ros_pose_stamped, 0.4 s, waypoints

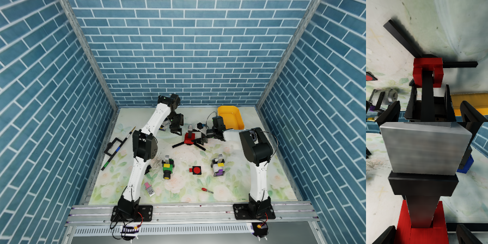R 426 -24 62, 13 92 -37, 99 -10 8, 75. L 434 57 124, -4 -39 -92, 99 -12 1, 75. Camera -127 61 877, 64 -2 -77, -2 -100 1
right_pose: {position: {x: 0.4263, y: -0.0238, z: 0.0618}, orientation: {x: -0.601, y: -0.570, z: -0.437, w: 0.351}}
right_gripper: {position: 0.0745}
left_pose: {position: {x: 0.4337, y: 0.0572, z: 0.1237}, orientation: {x: 0.734, y: 0.649, z: -0.146, w: 0.136}}
left_gripper: {position: 0.0748}

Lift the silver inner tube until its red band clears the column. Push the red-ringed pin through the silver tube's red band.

right_pose: {position: {x: 0.4139, y: -0.0511, z: 0.0687}, orientation: {x: -0.624, y: -0.560, z: -0.412, w: 0.357}}
right_gripper: {position: 0.0749}
left_pose: {position: {x: 0.4336, y: 0.0570, z: 0.1238}, orientation: {x: 0.734, y: 0.649, z: -0.147, w: 0.136}}
